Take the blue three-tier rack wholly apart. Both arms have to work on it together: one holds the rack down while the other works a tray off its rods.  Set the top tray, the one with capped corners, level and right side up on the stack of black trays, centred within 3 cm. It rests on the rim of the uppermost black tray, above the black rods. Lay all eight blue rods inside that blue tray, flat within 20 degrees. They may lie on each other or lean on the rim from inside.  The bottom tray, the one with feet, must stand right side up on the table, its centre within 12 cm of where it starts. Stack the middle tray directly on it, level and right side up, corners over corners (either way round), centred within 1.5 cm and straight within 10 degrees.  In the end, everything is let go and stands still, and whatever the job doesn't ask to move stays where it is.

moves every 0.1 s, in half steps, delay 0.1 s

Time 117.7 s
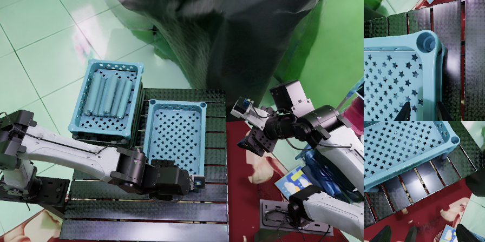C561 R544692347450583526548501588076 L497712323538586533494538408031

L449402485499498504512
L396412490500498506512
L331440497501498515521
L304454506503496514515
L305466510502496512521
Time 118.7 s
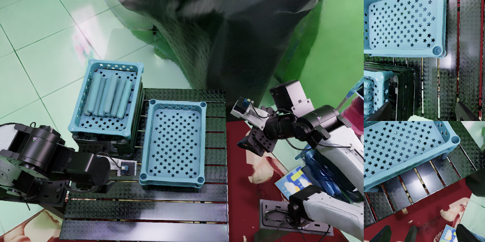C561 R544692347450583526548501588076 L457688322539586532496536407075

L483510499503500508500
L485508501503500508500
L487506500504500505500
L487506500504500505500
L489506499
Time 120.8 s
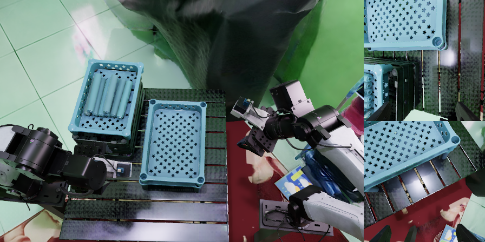C561 R544692347450583526548501588076 L454690322536587533495538408075

done
